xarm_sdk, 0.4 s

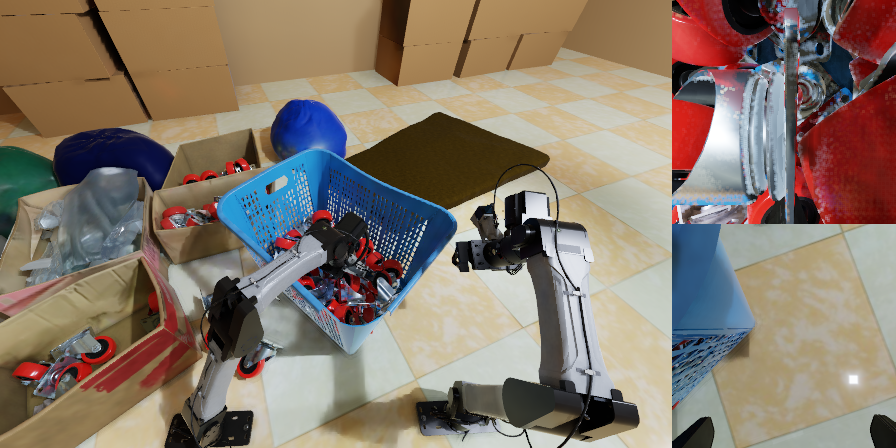R 279 -350 297, 46 2 -89, 1 -100 -2, 92. L 382 -26 155, 42 -10 -90, -76 50 -41, 3. Camera -90 13 833, 68 -4 -73, -4 -100 1
right.set_servo_cartesian([279.2, -350.5, 297.4, -178.8, -27.6, 0.0])
right.set_gripper_position(848)
left.set_servo_cartesian([382.0, -25.6, 154.6, -155.7, 7.7, -119.9])
left.set_gripper_position(32)

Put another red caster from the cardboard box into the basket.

right.set_servo_cartesian([279.2, -350.5, 297.5, -178.8, -27.7, 0.1])
right.set_gripper_position(850)
left.set_servo_cartesian([381.7, -20.8, 150.7, -156.8, 7.7, -119.5])
left.set_gripper_position(306)
